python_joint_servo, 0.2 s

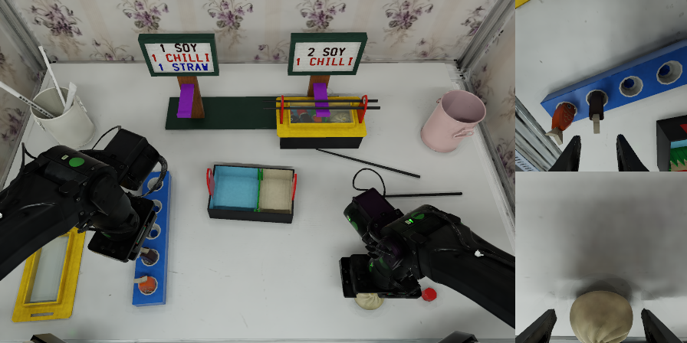R joints 28 77 38 -56 -3 28, 143 -216 28, -10 1 -100, 0 -100 -1, 77. L joints -25 82 61 -69 1 -97, 207 203 109, 0 -1 -100, 95 -31 0, 32. Camera 8 -9 717, 49 0 -87, 0 -100 0
right.servo_j([0.483, 1.352, 0.665, -0.983, -0.048, 0.496])
right.gripper.move(0.077)
left.servo_j([-0.441, 1.425, 1.058, -1.200, 0.017, -1.698])
left.gripper.move(0.032)

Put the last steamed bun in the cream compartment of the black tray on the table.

right.servo_j([0.491, 1.351, 0.643, -0.969, -0.047, 0.488])
right.gripper.move(0.078)
left.gripper.move(0.033)
